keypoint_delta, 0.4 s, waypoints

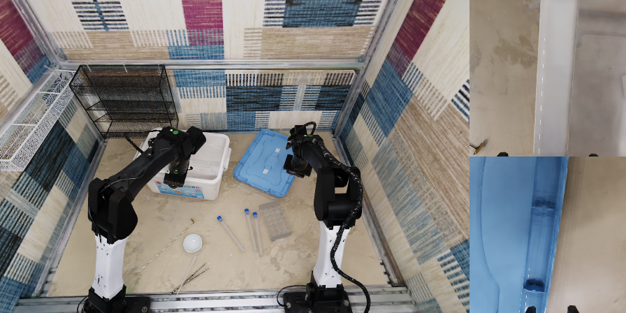R 243 819 579, 9 97 21, 93 0 -36, 21. L -216 733 495, -30 94 15, 11 -12 99, 49. Camera 886, 0 77 63, 100 0 0

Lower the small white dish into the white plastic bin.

R500500500496500502504500499 L499459475515485534509506529
